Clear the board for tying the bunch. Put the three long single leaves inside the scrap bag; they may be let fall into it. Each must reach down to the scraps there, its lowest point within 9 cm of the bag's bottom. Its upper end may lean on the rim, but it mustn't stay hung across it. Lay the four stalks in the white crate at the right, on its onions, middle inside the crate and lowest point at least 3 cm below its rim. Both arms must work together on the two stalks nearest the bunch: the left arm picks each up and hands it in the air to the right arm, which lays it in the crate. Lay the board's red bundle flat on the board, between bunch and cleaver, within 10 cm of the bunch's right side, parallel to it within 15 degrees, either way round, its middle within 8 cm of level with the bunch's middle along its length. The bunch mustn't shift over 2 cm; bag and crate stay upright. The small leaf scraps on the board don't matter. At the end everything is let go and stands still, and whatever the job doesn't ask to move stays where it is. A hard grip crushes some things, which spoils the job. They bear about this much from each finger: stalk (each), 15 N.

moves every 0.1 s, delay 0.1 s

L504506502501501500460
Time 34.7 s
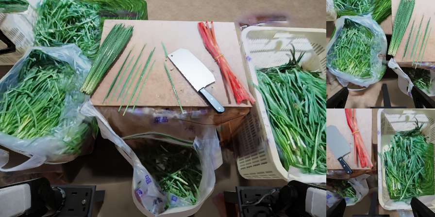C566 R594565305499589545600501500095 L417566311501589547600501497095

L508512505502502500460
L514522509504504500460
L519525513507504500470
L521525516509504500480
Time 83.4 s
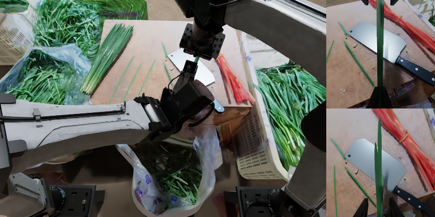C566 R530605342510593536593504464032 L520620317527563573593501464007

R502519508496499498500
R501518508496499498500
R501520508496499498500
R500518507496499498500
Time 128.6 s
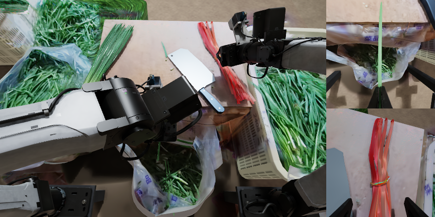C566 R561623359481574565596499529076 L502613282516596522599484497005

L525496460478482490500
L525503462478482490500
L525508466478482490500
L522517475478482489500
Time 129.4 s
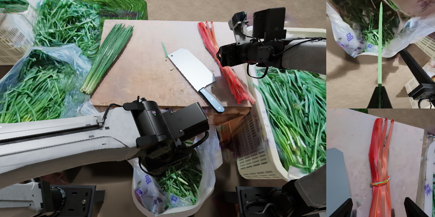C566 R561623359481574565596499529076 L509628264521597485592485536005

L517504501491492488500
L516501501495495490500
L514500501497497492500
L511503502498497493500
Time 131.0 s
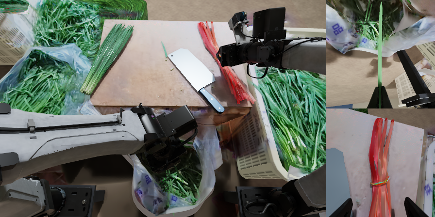C566 R561623359481574565596499529076 L512639264531592476586484548005

L504493502
L503494502
L503494502
L503494502
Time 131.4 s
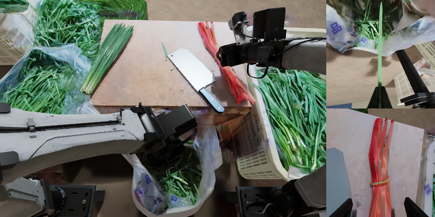C566 R561623359481574565596499529076 L512639264532592475586483548005

L503494501
L503495501
L502497501
L502498501
hold
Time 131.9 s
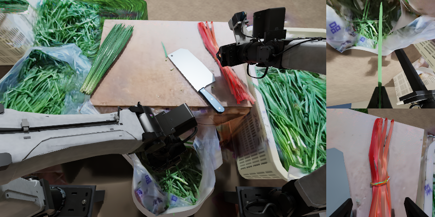C566 R561623359481574565596499529076 L513637264533591476586482548005

hold
hold
hold
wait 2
R501506502499500499500 L499501499500500500526
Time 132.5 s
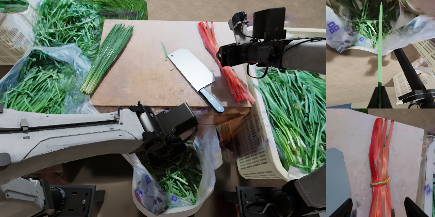C566 R561623359481574565596499529076 L513637264534591476585481548005

R502513505498500499500 L499501499500500500526
R503523506496500499500 L499501499500500500514
R503530505494500499500
R503530504494500499500 L495495503501503501500
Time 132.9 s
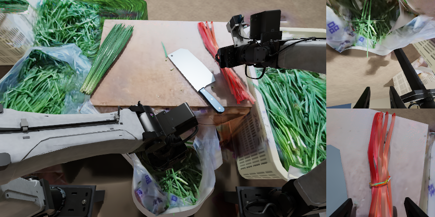C566 R561627360481576562596500529076 L513637264534591476585481548030

R502526503495500499500 L492489506503506501500
R502515503 L486478512506510502500
R502506503 L482470516509514503500
R502499504 L477467518510517504500
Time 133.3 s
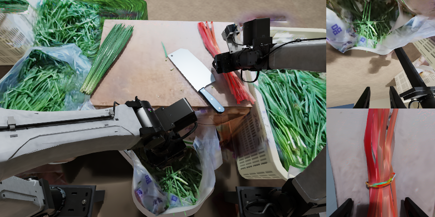C566 R561636359482580557596501529076 L512633266533592476588480544030

R502498504 L472469518511519506500
R502499504 L464475515511520507500
R502500502 L458479511511520508500
L453483508511520509500
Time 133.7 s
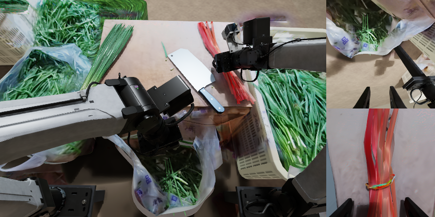C566 R561635360482580557596501529076 L506622272530594482593476528030

L453484508512521508500
R501501500500500500460 L451487506512521508500
R501501500500500500460 L449491505512521509500
R501501500500500500466 L446497502511521510500
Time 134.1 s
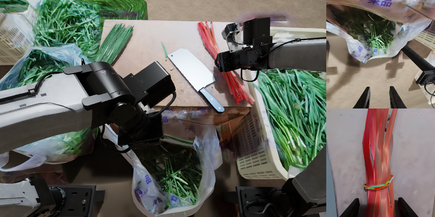C566 R561635360482580558596501529054 L495614275525596489597476509030

R501500500500500500471 L446500501510521510500
R501500500500500500471 L447501500510521510500
R500500500500500500471 L448500501511521509500
R500489500 L448499501511521509500
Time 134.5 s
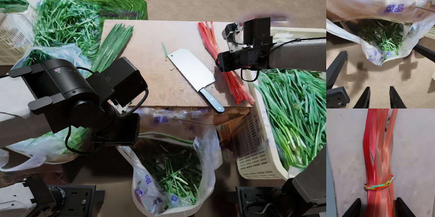C566 R561635360482580558596501529052 L480611276520598496598480490030

R500478500 L448499501511521509500
R493465499 L450500501510521510500
R486454498500502501490 L452501500509521510500
R486456497 L464503500507517509500
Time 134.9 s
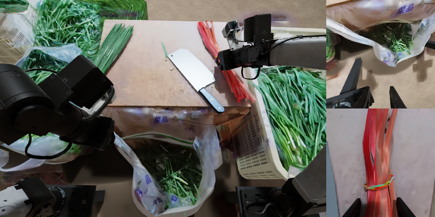C566 R561633361482581556596501529052 L466609276516599505595485473030

R475460495502505503490 L463502500507518509500
R466470493501508504490 L460501500507519509500
R459479491500510505490 L461501500507517509500
R456481493500512506490 L466502499506516508500
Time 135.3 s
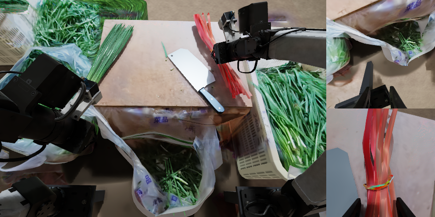C566 R552625361481580557596503528052 L455607277514598512591492460030

R459482496501514507490 L479505498502513507500
R461485497501515507490 L487507499500510506500
R462490497501516507490 L493507499499507506500
R462496496500516507490 L495507499499504505500
